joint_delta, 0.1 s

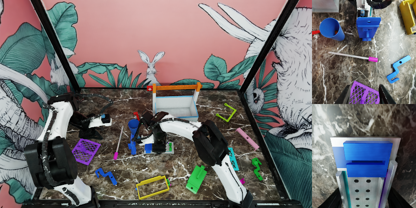R joints 48 133 104 -61 1 -42, 297 19 18, 0 -2 -100, 100 -1 0, 66. L joints 15 93 80 -82 29 101, 279 290 183, 4 -50 -87, -100 -8 0, 41. Camera -136 48 887, 64 -1 -76, 0 -100 1

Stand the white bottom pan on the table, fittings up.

R493461509464504482487 L500500500500500500499
